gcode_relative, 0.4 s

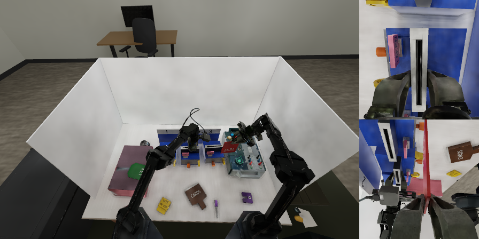R 400 -233 277, -10 63 -77, -99 -16 0, 3. L 457 2 117, -5 6 -100, 100 4 -5, 22. Camera -123 36 1010, 69 4 -72, 3 -100 -3

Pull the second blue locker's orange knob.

T1 G91 G1 X0.0 Y0.0 Z0.0 A0.0 B0.0 C0.0 S0.0
T2 G91 G1 X-1.2 Y-0.4 Z-1.4 A0.0 B0.3 C-0.1 S0.0
